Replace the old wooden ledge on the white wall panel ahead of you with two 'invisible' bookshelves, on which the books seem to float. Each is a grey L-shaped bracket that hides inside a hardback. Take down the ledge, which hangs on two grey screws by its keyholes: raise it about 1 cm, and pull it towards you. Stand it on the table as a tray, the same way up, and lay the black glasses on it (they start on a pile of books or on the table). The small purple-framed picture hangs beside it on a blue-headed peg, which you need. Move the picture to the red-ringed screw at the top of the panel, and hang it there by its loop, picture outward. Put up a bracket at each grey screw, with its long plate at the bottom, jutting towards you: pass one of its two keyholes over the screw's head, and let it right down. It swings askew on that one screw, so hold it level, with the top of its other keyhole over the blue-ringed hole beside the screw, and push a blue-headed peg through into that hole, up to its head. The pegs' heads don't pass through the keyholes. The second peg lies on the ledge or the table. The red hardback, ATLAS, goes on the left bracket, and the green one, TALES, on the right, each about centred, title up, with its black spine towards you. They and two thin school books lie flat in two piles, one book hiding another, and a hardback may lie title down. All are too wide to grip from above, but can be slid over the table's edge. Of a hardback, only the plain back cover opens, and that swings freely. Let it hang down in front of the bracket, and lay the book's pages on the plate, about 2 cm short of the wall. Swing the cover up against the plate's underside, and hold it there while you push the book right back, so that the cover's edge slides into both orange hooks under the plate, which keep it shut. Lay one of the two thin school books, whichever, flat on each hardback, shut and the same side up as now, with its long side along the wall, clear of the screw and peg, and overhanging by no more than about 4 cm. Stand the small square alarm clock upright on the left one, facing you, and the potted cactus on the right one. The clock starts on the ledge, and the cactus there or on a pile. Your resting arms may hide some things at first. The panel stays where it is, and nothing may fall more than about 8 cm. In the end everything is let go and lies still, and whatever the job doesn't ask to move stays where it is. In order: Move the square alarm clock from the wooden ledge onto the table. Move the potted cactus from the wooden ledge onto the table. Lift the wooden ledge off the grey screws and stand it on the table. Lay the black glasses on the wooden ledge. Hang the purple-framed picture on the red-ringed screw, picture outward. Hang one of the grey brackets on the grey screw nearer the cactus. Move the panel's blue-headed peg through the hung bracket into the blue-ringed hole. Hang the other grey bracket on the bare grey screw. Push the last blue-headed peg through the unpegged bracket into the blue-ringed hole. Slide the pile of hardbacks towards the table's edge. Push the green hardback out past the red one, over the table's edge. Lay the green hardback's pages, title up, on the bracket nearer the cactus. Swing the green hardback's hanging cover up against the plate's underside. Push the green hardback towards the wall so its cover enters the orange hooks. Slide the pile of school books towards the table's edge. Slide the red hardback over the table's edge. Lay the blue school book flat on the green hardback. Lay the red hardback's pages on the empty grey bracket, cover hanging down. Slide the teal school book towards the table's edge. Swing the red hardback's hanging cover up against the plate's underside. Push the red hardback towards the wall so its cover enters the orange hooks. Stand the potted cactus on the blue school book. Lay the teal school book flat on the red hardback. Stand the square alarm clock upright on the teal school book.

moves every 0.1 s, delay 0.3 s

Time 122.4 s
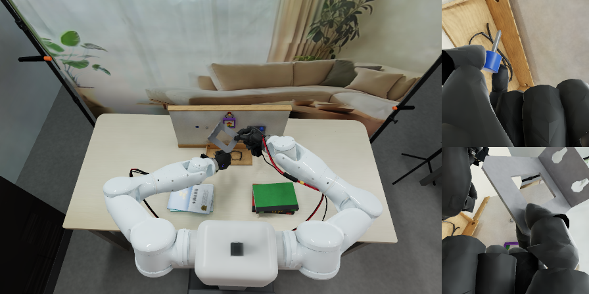C559 R512740407406482529502413451001e615727321 L488791408475582551586495551016e407721331

R504516506495511503500 L476476512505510502490
R500519501495511503500 L476476512505510502490
R496524497494511503500 L474475514506511502490
R493526494493510503500e486522494 L474476514506510502490
R488527492493510503500e482524494 L474476514506509502490
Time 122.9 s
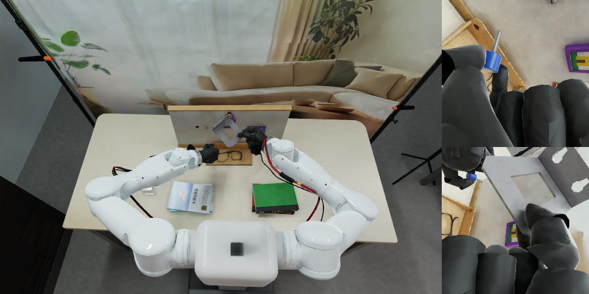C559 R517745413416480551496410457001e612733319 L476780413483577561595496531016e399712326

R485526491494511504500 L475475514506510502490
R483526490494510504500 L474475514505510502490
R479526489493510504500 L474475514505510502490
R477525490493510504500 L473475515506510502490
R476525490493509504500 L474476515506510502490
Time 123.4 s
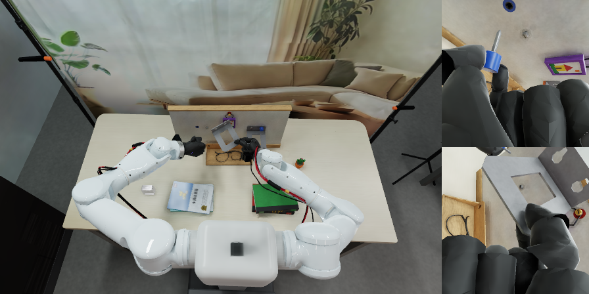C559 R512758410430482569493406468001e603743317 L462769418493571570599498512016e394705322

R473524493492510504500 L485485510504505501490
R469524495491511504500 L495493505
R471519495493509503500 L502496501
R471517497493509503500e458513500 L502496501
R468517500492511504500e451512500 L503496501
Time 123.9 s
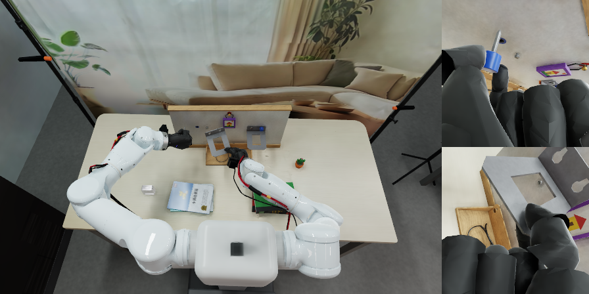C559 R500769407446486583495402481001e587752317 L453762423500567574600500500016e393702322

R470515500492510504500 L503496501
R474513504493508502500 L502496501
R477510508494507502500 L501497501
R479507509495506502500
R485506507496505501500
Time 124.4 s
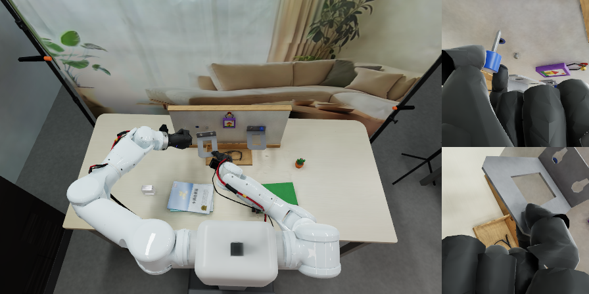C559 R487777408462495593498400494001e567757318 L453762423501566575600500499016e393702322

R491503508498503501500e481498501
R496501510e487499500
R499502508
R499502507
R498499507
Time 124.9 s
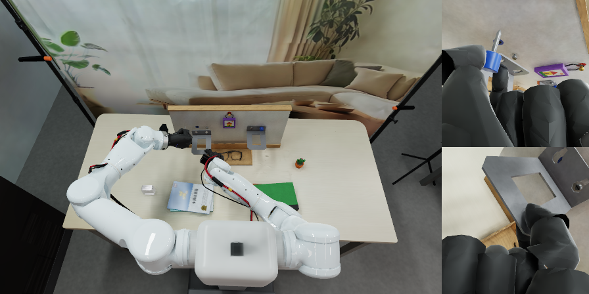C559 R480779413469499595501400499001e556755320 L453761423501566575600500499016e393702322

R498499507
R498499508
R498500505
R498499502e494500499
R498499500e494500498
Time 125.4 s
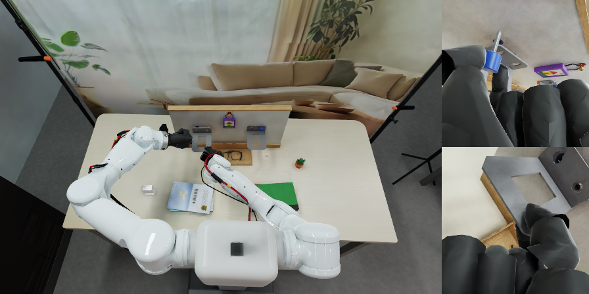C559 R480780416469499595500400499001e554755321 L453761423501566575600500499016e393702322

R498501499
R498501499
R498500499
R498499499
hold
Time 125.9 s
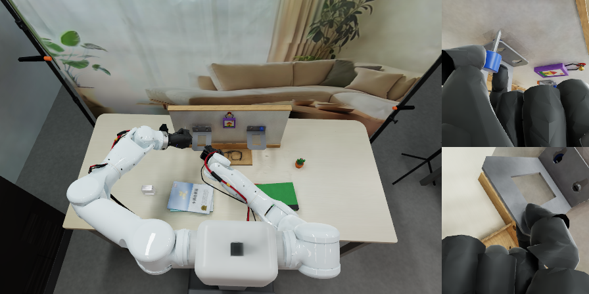C559 R480779417469499595500400499001e553755321 L453761423501566575600500499016e393702322

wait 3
R501501501
R501502502
R502503502499500501500
R503503502
R503502504
R503502506
R502500506
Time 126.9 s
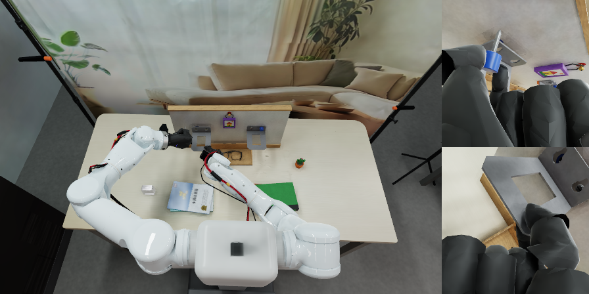C559 R480780417469499595502400500001e553754321 L453761423501566575600500499016e393702322

R501500506e493500498
R500500506e493500498
R501502504
R501504503
R501504502
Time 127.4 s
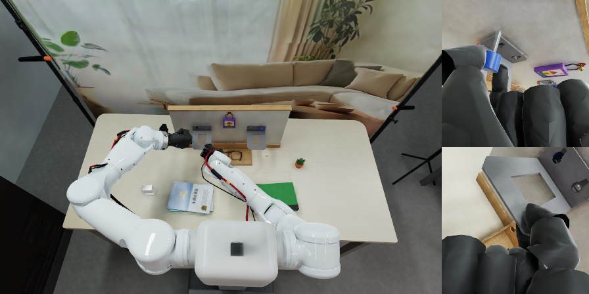C559 R480780420469499595501400500001e552754321 L453761423501566575600500499016e393702322

R501505501
R501506500
R501506500
R501507499
R501505499
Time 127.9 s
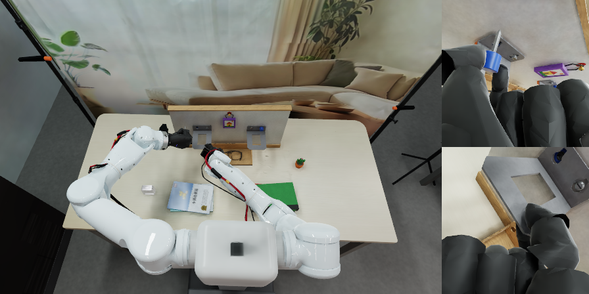C559 R480782421469499595502400500001e551754321 L453761423501566575600500499016e393702322

R501504499
R501503500
R501502499
R501502499
R501502499
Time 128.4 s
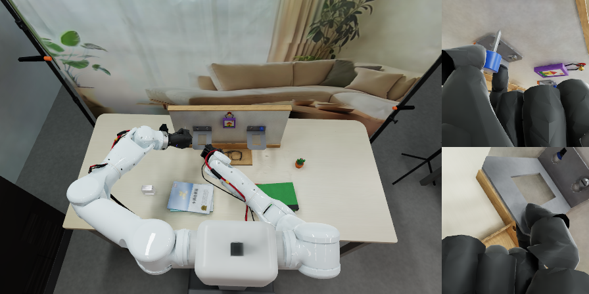C559 R480783421469499595502400500001e551754321 L453761423501566575600500499016e395703323

R501502499
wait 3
L509510506492500500490
L517518511486500500490
L511513510491500500490
L504513508493499501490
L506515507492498501490
L509513506493499500490
L505512505496499501490
L503512503
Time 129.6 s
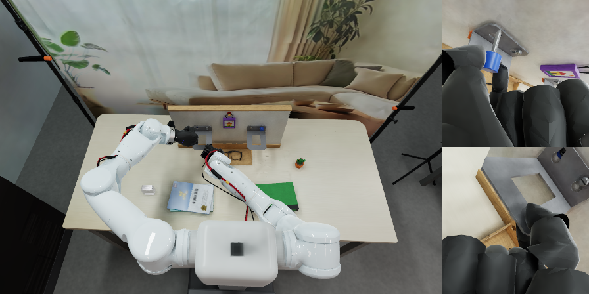C559 R481783421469499595502400500001e551754321 L461768427502578562600499498016e401704331

L503511501
L500508500
L500507501
L501508502
L503509501
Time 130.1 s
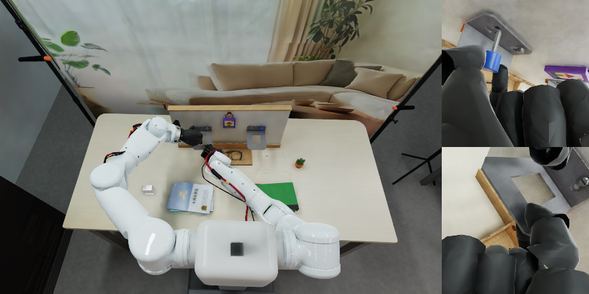C559 R481783421469499595502400500001e551754321 L464771429501580560600500499016e406706336

L502509501
L501507500
L499505500
L498504500
L498503500
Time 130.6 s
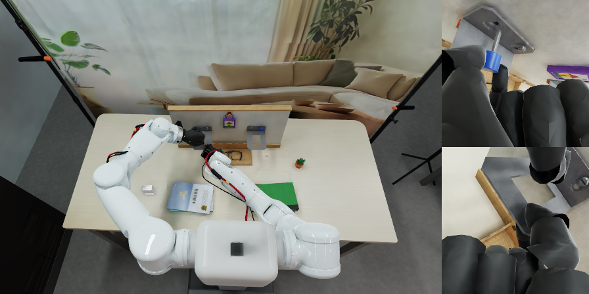C559 R481783421469499595502400500001e551754321 L466773430501580560600500499016e407707337

L497503499
L498503499
L498503500
hold
hold
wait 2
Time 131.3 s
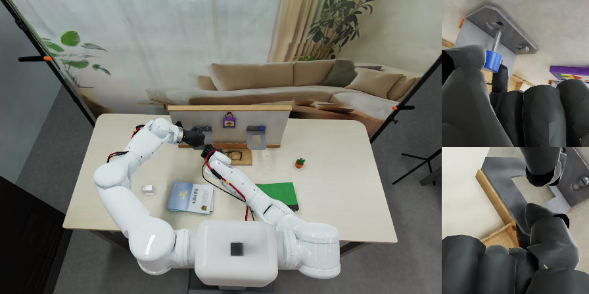C559 R481783421469499595502400500001e551754321 L466774430500580560600500499016e407707337

hold
L500499500
L499499501
hold
L499499503
L500499504
L500498505
L500498506
L500498506
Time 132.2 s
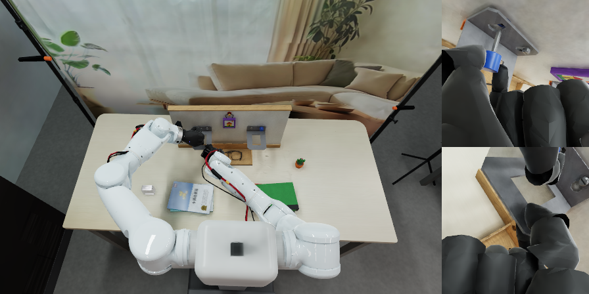C559 R481783421469499595502400500001e551754321 L466774430500580559600500499016e408707337

L499498506
L499497507
L500497509
L500497507
L499497507
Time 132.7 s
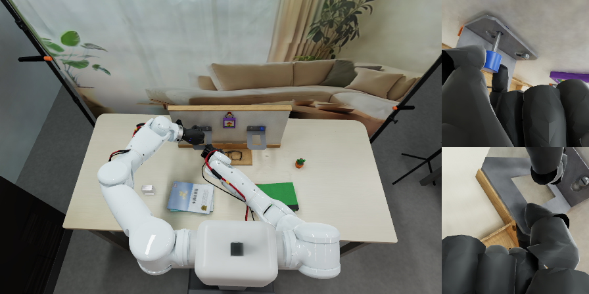C559 R481783421469499595501400500001e551754321 L466775433500581559600500499016e410708339

L500497508
L500497507
L499497506
L500498506
L500498506
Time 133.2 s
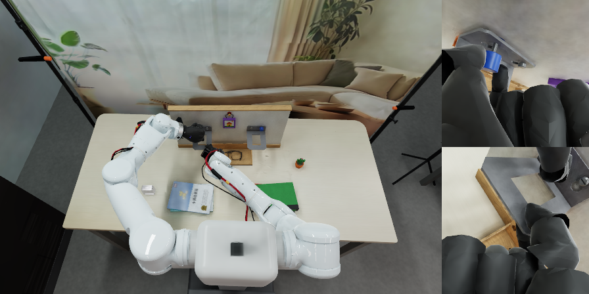C559 R481783421469499595501400500001e551754321 L466774436500581559600500499016e413708341

L499498505
L500498504
L500498502
L500498501
L500497501
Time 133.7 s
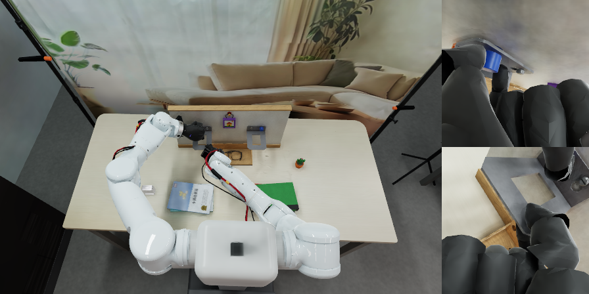C559 R481783421469499595501400500001e551754321 L466774438500580559600500499016e415708342

L500497501
L500498501
L500498501
L500498501
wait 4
L500497501500500499509
L500496501
L500495501501500500514
L501494502501500500508
R498501498500500500514 L501495501500500500510
R498501497500500500509 L501501498499500500510
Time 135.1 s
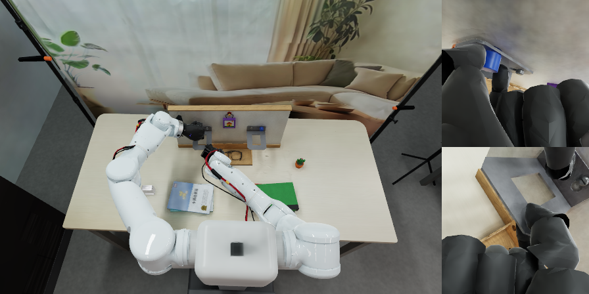C559 R481783421469499595501400500001e551754321 L466773438501580560600500499018e415708342

R497500496500500500511 L501502498499500500505
R497497497500500500510 L501504497
R496497497500500500514 L501505497
R496496498501500501510 L500505498
R497496500501500501505 L500505498
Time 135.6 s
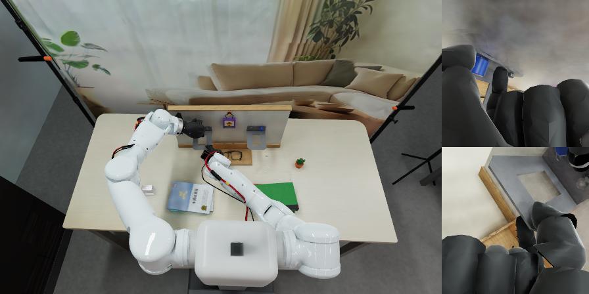C559 R480785419469501595501400501013e551755320 L466770439501580561600500499026e415707342

R498496501 L500505498
R499495502 L500504498
R499495502 L500502499
R499496502
R499496501
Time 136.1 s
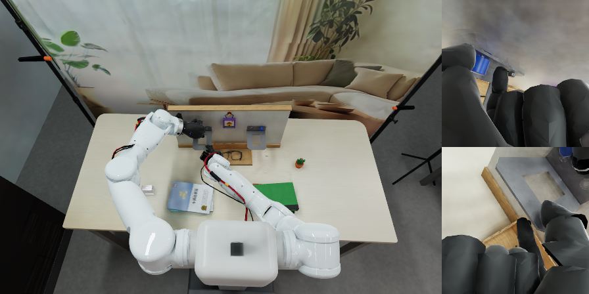C559 R480785418469501595501400501022e551755319 L466771439501580560600500499026e415707343

R499497501
R500498501
hold
hold
hold
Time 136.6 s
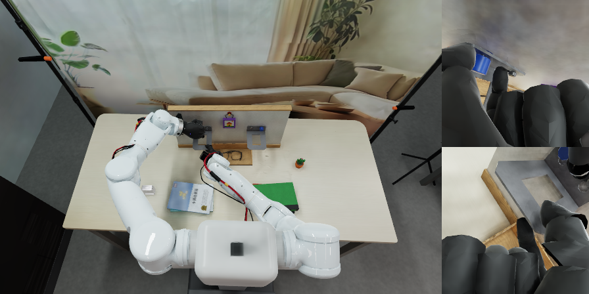C559 R479784418469500595501400500022e551755319 L466771439501580560600500499027e414707342

R501499487 L500500494
R501499473 L500500488
R509500467 L501500486
R518497469 L503500487
R520496476e514513474 L502500489
R520495478498495500500e517511475 L501503492500501500492
R525496478495491500500 L501506494500500500492
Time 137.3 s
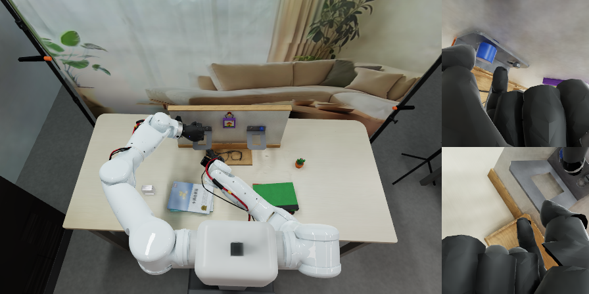C559 R484782408470500595502400500022e556759313 L466772434500580560600500500027e411707340

R523497487495487499500 L501507496500500500487
R515499494495484499500 L501508497500501499490
R514498498495484498500e517498503 L500508498501500499487
R515497500495484498500e516496506 L499508498500500500490
R517498501496484497500 L500504502
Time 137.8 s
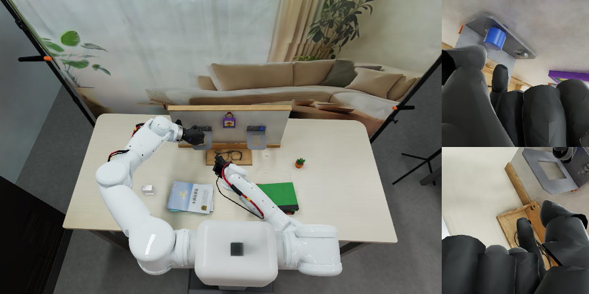C559 R492780399451507587500400508022e568762307 L466774431501580559600499499011e409707338

R521499503497485495500 L501501506
R525499503496485494505 L499500507
R529501504496485492505e536478525 L499499505
R535502505496487490506e540473527 L499499504
R539505504496488487500 L500499504
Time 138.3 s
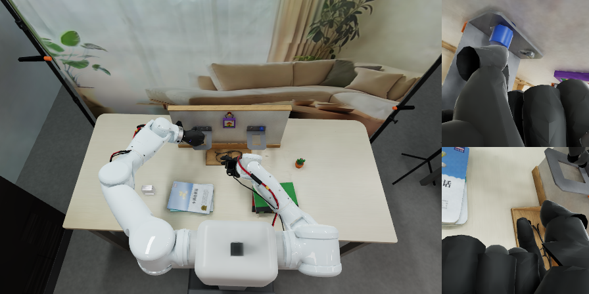C559 R500779397427518566490402515025e578758312 L466777432501581559600499499000e410708339

R524504503498494491500 L500499503
R523506501496497492500e521478516 L500499503
R528510495491495489500e528468521 L500499503
R529507501495497489500 L500499503
R525508497493498491506 L499498502
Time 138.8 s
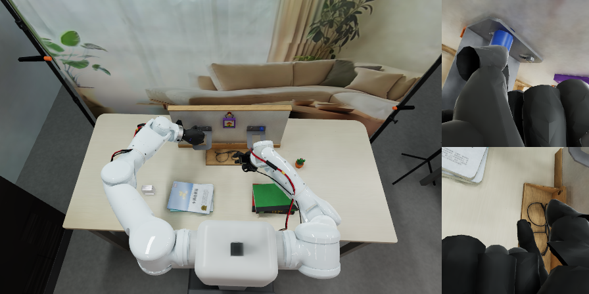C559 R513781398421534551473406520030e592747322 L466777433501581559600499499000e412709340

R529514490488499489506e524455523 L499498502
R526510498493500490500e518462518 L499498502
R524510495494500491505 L499498502
R527514486490501491500 L499498502
R526512490491502492500 L499498502
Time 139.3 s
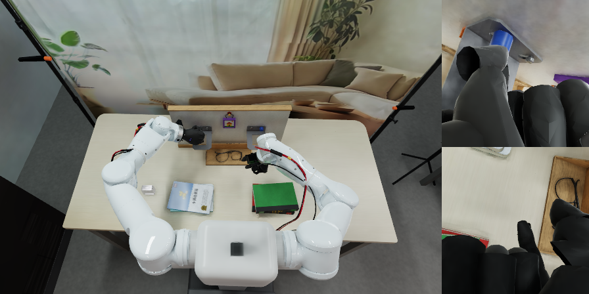C559 R527785396427554542456416532034e602731331 L466777434501581559600499499000e412709340

R528510490495502492500 L499498502
R531511486497501492500 L499498502
R532512484497501492500 L499498502
R531510486502502492500 L499498502
R530508489505502493500 L499498502
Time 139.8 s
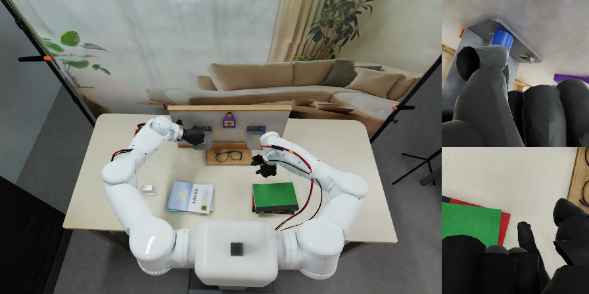C559 R540790389436568536447427542038e608720333 L466777434501581559600499499000e412709340

R524507488504501495500e516485490 L499498502
R519506490504501496500e513482494 L499498502
R514503495503500497500 L499498502
R506506500 L499498502
R503508505 L499498502
